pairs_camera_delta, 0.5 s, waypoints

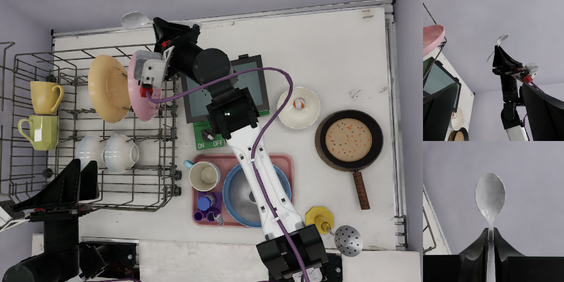R -107 -228 554, -82 -57 11, 32 -60 -73, 6. L -249 51 534, -7 -99 11, 9 -12 -99, 83. Camera 876, -19 -8 -98

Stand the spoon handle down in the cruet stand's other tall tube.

R: position x=-41 y=+27 z=+28 rotation rx=+10.3 ry=+4.2 rz=-11.3 grip=-6 | L: position x=-15 y=-63 z=+35 rotation rx=-0.1 ry=+7.9 rz=-5.2 grip=+1
